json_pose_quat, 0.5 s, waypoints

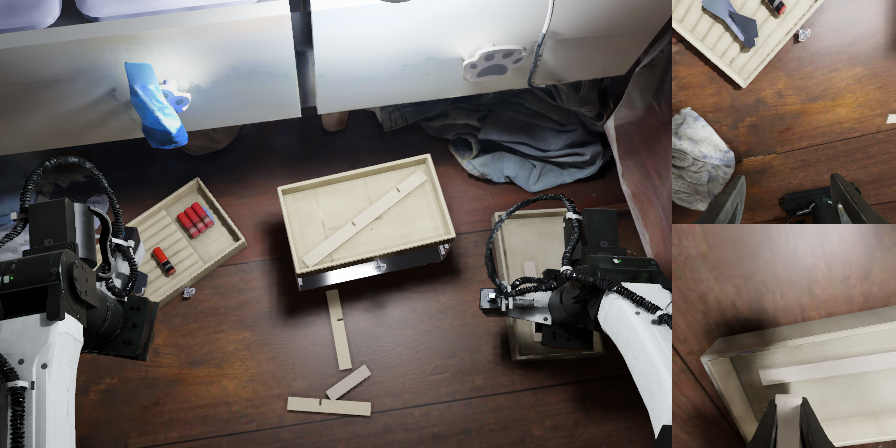R 267 -298 51, 2 1 -100, 97 -26 2, 16. L 306 266 180, -1 0 -100, -26 -97 0, 60. Camera 143 26 967, 32 -5 -95, -14 -99 0
{"right": {"position": [0.267, -0.298, 0.051], "rotation": [0.001, 0.794, 0.608, 0.013], "gripper": 0.016}, "left": {"position": [0.306, 0.266, 0.180], "rotation": [0.001, 0.992, -0.130, -0.003], "gripper": 0.060}}

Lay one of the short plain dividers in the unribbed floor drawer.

{"right": {"position": [0.265, -0.296, 0.026], "rotation": [-0.017, 0.794, 0.607, 0.011], "gripper": 0.029}, "left": {"position": [0.306, 0.265, 0.180], "rotation": [0.001, 0.991, -0.130, -0.003]}}
